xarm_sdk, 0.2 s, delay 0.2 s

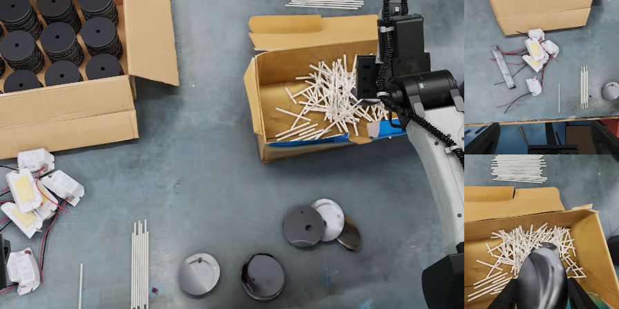R 574 -259 182, 58 -8 -81, -5 -100 6, 52. L 268 355 311, 44 -1 -90, 1 -100 2, 94. Camera 119 14 1071, 33 -1 -94, -4 -100 0
right.set_servo_cartesian([574.1, -258.6, 182.5, 176.1, -35.4, -0.8])
right.set_gripper_position(467)
left.set_servo_cartesian([268.5, 355.2, 311.3, 179.0, -26.3, 0.8])
left.set_gripper_position(850)

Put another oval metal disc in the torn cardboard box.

right.set_servo_cartesian([606.7, -287.0, 109.9, 176.4, -32.4, 7.7])
right.set_gripper_position(95)
left.set_servo_cartesian([268.3, 355.2, 311.5, 179.0, -26.4, 0.8])
